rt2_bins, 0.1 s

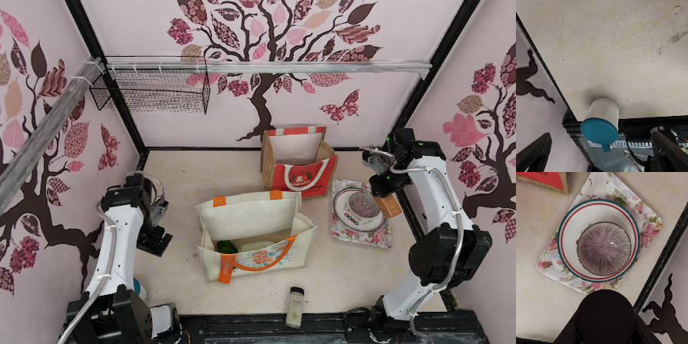R 359 -350 217, 23 -7 -97, 39 -91 15, 43. L 199 380 174, 0 22 -98, -30 -93 -21, 95. Camera -124 68 896, 64 -3 -77, -2 -100 2

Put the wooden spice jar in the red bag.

0 132 133 133 129 123 130 171 127 129 126 129 131 126 1
